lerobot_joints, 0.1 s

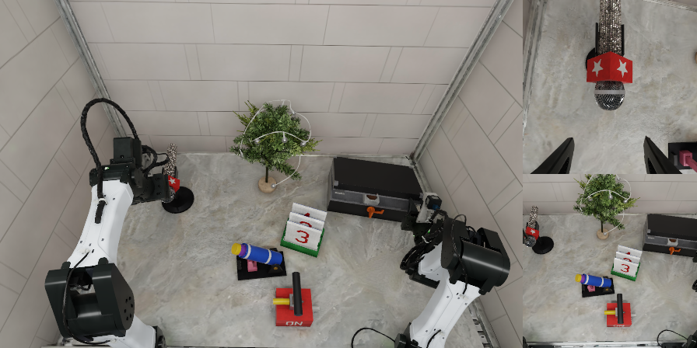R joints -23 115 30 84 -14 -2, 431 -442 129, 99 -15 -2, 15 99 -4, 31. L joints 9 89 84 -55 6 -2, 386 341 226, 51 -3 -86, 12 -99 10, 66. Camera -129 54 922, 65 -1 -76, 0 -100 1
{"right_j1.pos": -22.8, "right_j2.pos": 114.8, "right_j3.pos": 30.0, "right_j4.pos": 84.0, "right_j5.pos": -14.3, "right_j6.pos": -1.5, "right_grip.pos": 32, "left_j1.pos": 8.8, "left_j2.pos": 89.4, "left_j3.pos": 84.5, "left_j4.pos": -54.7, "left_j5.pos": 5.8, "left_j6.pos": -2.5, "left_grip.pos": 69}

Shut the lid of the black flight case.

{"right_j1.pos": -23.0, "right_j2.pos": 119.2, "right_j3.pos": 28.4, "right_j4.pos": 82.2, "right_j5.pos": -13.2, "right_j6.pos": -1.0, "right_grip.pos": 29, "left_j1.pos": 8.8, "left_j2.pos": 89.4, "left_j3.pos": 84.5, "left_j4.pos": -54.7, "left_j5.pos": 5.8, "left_j6.pos": -2.5, "left_grip.pos": 70}
